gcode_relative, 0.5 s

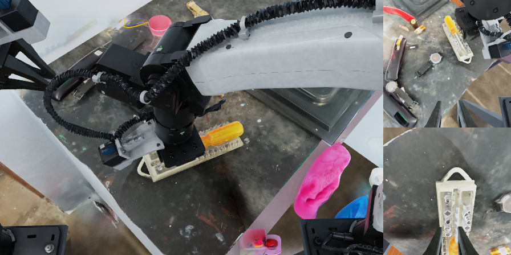R 149 18 74, 3 6 -100, 93 36 5, 19. L 220 210 195, -2 -71 -71, -100 0 2, 20. Camera -85 -1 569, 50 -3 -87, -3 -100 2

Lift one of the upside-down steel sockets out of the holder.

T1 G91 G1 X-0.4 Y0.5 Z-0.1 A0.0 B0.0 C0.0 S19.1
